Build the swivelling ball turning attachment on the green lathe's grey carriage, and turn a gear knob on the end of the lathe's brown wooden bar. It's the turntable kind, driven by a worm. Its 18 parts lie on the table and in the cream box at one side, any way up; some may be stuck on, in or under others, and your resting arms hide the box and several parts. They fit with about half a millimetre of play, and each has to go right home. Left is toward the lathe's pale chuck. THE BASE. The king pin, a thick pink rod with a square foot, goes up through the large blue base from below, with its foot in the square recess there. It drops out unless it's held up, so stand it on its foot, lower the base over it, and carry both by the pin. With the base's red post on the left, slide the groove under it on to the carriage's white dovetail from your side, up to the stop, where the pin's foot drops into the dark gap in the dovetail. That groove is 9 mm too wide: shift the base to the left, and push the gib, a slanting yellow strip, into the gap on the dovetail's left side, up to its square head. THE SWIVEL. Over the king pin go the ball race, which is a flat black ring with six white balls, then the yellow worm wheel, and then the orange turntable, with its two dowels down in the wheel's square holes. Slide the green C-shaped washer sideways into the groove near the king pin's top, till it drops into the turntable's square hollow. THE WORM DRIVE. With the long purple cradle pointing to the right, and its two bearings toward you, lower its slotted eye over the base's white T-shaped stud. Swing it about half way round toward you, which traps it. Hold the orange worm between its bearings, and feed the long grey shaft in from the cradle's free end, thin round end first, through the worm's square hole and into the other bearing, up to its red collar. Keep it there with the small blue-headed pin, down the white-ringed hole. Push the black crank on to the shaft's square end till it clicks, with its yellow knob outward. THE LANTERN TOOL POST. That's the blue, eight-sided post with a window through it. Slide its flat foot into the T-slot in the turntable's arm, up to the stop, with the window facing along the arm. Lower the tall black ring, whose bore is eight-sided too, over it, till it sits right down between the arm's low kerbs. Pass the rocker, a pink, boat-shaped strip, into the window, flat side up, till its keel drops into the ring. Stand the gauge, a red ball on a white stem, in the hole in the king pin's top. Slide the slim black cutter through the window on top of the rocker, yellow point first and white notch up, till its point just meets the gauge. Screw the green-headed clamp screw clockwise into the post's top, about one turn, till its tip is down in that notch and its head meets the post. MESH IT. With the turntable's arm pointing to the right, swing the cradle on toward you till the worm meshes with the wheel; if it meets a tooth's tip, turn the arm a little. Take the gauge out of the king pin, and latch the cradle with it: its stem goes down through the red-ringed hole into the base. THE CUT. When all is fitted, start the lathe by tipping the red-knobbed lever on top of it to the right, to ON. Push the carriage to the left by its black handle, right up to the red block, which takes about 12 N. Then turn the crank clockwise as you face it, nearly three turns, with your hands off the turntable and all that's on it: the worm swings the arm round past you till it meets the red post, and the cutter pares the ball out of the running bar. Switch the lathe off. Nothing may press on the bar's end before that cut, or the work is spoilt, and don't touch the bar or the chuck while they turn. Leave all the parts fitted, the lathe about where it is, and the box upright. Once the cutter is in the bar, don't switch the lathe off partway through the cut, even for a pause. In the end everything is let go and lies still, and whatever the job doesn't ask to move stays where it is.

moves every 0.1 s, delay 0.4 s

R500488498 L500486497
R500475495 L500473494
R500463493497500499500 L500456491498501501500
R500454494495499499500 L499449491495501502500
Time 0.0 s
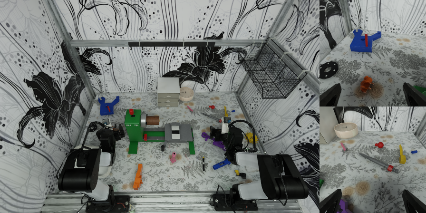C550 R588699376499542591600498502095 L427699376481533592598499521095

R500461491488499498500 L498456488487502504500
R500475484480498497500 L497469483480503506500
R500487475474497497500 L498484477471504507500
R499491468471497497500 L499490473467506507500
R498490461469496497500 L501492468464508505500
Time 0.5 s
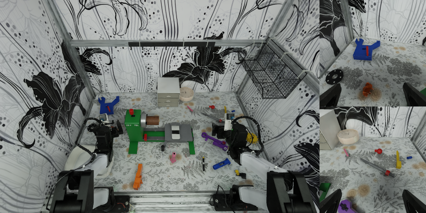C550 R588687374499542591600498502095 L427682374481530594598499521095

R498487457468495497500 L502492463462509504500
R496485452467494497500 L505491455461511502500
R495485448466493498500 L508493449459512500500
R494490447464493499500 L510499441459513497500
R492493447464493499500 L513502436459513495500
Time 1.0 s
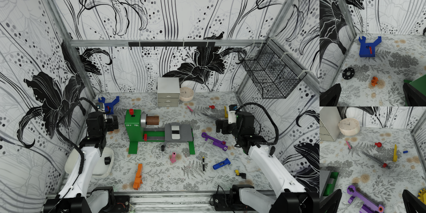C550 R588675368499563578600495505095 L426667370482551584598510515095

R492494450467493499500 L515511437460514491500
R493493452470493500500 L517516440462514488500
R494497462478495501500 L514517454472511490500
R494500472486496501500 L512512468482508492500
R495503481491497501500 L510504480491505495500
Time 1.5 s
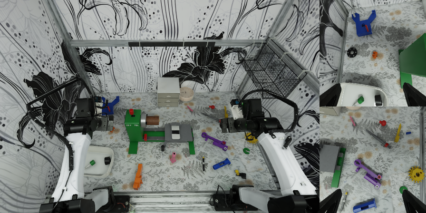C550 R587664356498585552599495512095 L427658356491580560599512498095

R495501488495497501500 L506499489496503497500
R495498493497497501500 L504497494498502498500
R495498495498497501500 L503497496
R496497497 L502497497
R498498499 L501499498
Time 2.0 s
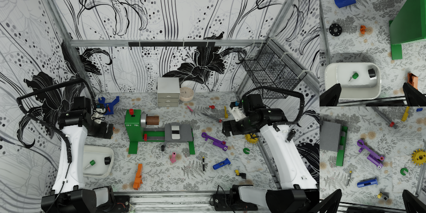C550 R587662347497594534599498516095 L430662344503593536599502487095

hold
hold
hold
hold
R485505502499493499500
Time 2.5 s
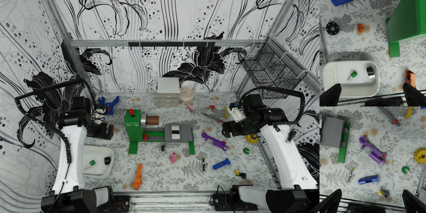C550 R586662345495595531598499518095 L431661343505594535599500485095

R469512503497485498500
R448521501494475496500
R438528500493470494500
R433532496493467492460
R433534494493466491460
R434534491494465490463
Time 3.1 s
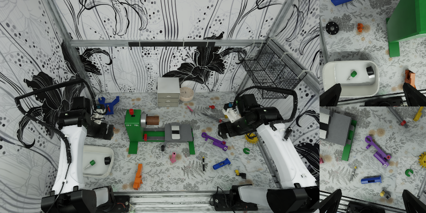C550 R579663345492596528596499529095 L431661343506594535599500485095

R435534490495465489483
R435531491497465490491
R434528492498465491500
R442527491498469493500
R450526490498472493500
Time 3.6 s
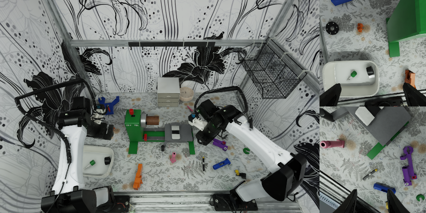C550 R550676341491599510569499572044 L431661343506594535599500485095

R464522489499478494500
R472519490499482495500
R486512495500489496500
R495506500501494497500
R502503503501498498500
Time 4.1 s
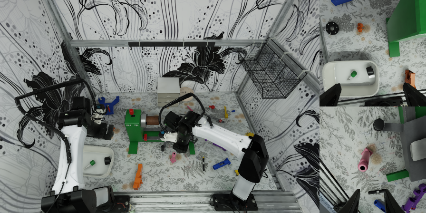C550 R524688335498600500531500595040 L431661343506594535599500485095

R503502504
R504502503
R504502503
R503502503
R503502502
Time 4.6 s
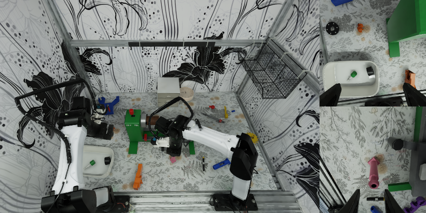C550 R517691333500600499518501598040 L431661343506594535599500485095

R502502501
R501502500
hold
hold
hold
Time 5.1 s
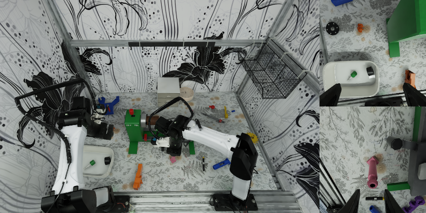C550 R517691334501600500518500598040 L431661343506594535599500485095

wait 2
R501511500
R502522499
R503532499
R502534500
R499523502
R497520504
R497518504
R499519502501499501500
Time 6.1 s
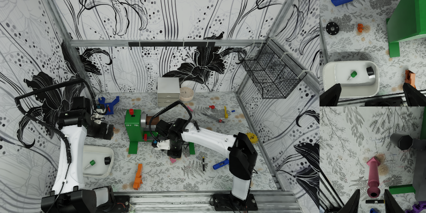C550 R519698333503600499518500598040 L431661343506594535599500485095

R500519501
R500513502
R500510502
R500510501
R502512500
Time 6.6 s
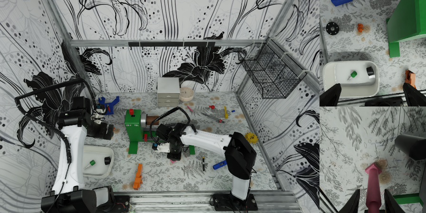C550 R519704333502600500518500598040 L431661343506594535599500485095

R502513500
R502513500
R501510500
R501507500
R502504500
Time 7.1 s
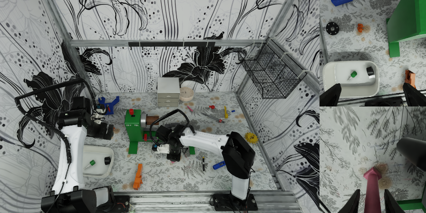C550 R519709333502600500517499599040 L431661343506594535599500485095

R502504500
R503504499
R503503499
R502502500
hold
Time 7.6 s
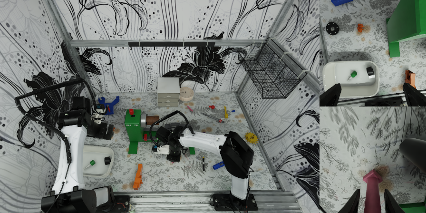C550 R518710333502600500517500599040 L431661343506594535599500485095

hold
hold
R501500500500500500468
R501500500500500500468
R500500500500500500485
R500500500500500500489
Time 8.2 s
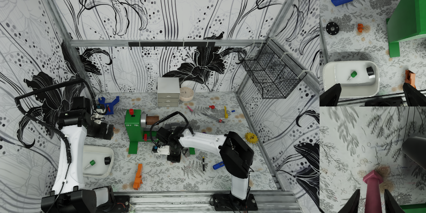C550 R519711333502600500517500599040 L431661343506594535599500485095

R500500500500500500489
R500500500500500500489
R500495500
R500490500
R500475500
R500460500
R498462501
R498470501
R502481498
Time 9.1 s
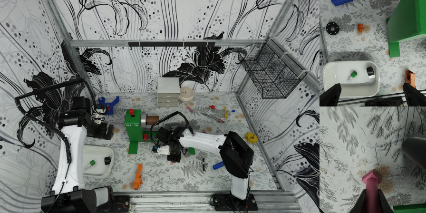C550 R519711333503600500517500599020 L431661343505594535599500485095

R502484498
R500484500
R499484501502500503490
R498485501502500503490
R497488502502500503490
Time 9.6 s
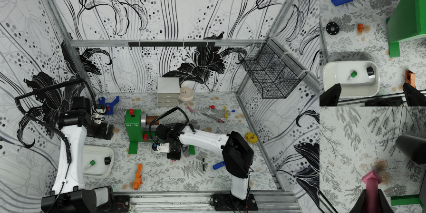C550 R519706333504600499517501599020 L431661343505594535599500485095

R497493501
hold
hold
hold
hold
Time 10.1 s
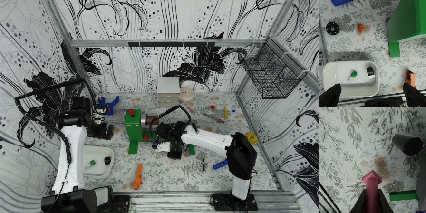C550 R519702334502600500517499599020 L431661343505594535599500485095

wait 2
R495504492499506500490
R491507484499513500490
R488513476499518500490
R486518470499521500490
R490525475499518499490
R493527484500515500490
R496521493500511500490
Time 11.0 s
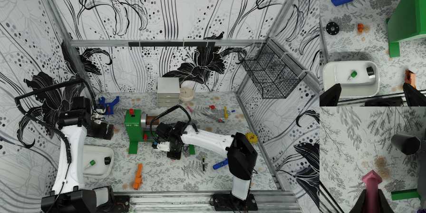C550 R518701332502600500522499597020 L431661343505594535599500485095

R497516497500507500490
R497511498500504500490
R498511497
R500511496
R501511496
